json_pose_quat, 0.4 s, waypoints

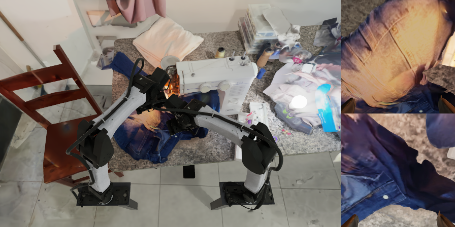R 279 -21 98, 21 10 -97, 35 -93 -2, 86. L 355 108 156, 27 4 -96, 34 -94 6, 90. Camera -106 20 966, 46 0 -89, -1 -100 -1
{"right": {"position": [0.279, -0.021, 0.098], "rotation": [0.033, -0.977, -0.178, -0.115], "gripper": 0.086}, "left": {"position": [0.355, 0.108, 0.156], "rotation": [0.005, 0.975, 0.173, 0.138], "gripper": 0.090}}

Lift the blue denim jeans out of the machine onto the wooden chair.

{"right": {"position": [0.278, -0.019, 0.098], "rotation": [0.034, -0.976, -0.182, -0.115], "gripper": 0.085}, "left": {"position": [0.358, 0.123, 0.149], "rotation": [-0.033, 0.968, 0.200, 0.147]}}
